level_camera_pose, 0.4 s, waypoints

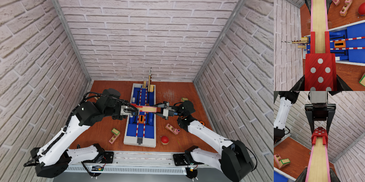R 93 565 321, -99 -11 1, 7 -62 78, 31. L -44 543 317, 55 68 48, -9 62 -78, 46. Camera 890, 1 78 63, 100 -1 0
R523641330401489501507438578031 L489636329555568548491562422046

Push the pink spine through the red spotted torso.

R520643331400490501507440580028 L498633328566563542490562422000
